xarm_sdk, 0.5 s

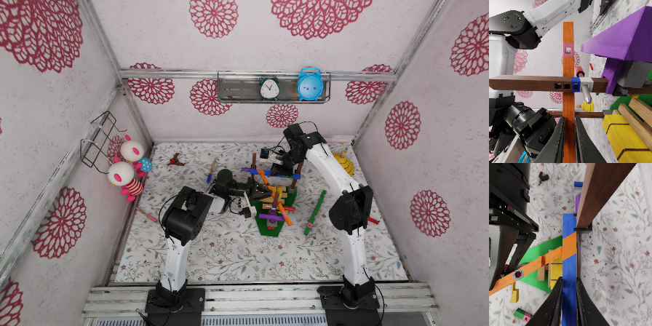R 435 -59 169, 8 50 -87, 99 -14 1, 18. L 340 -35 163, -15 -99 1, -2 -1 -100, 17. Camera -93 83 909, 62 -3 -79, -2 -100 2
right.set_servo_cartesian([434.9, -58.8, 169.5, 179.4, -30.1, 82.5])
right.set_gripper_position(170)
left.set_servo_cartesian([339.9, -34.6, 163.3, -89.5, -0.9, 171.4])
left.set_gripper_position(153)

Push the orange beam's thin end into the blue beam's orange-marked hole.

right.set_servo_cartesian([434.9, -58.8, 169.5, 179.5, -30.1, 82.5])
right.set_gripper_position(0)
left.set_servo_cartesian([344.9, -33.6, 161.1, -89.7, -0.6, 172.0])
left.set_gripper_position(0)
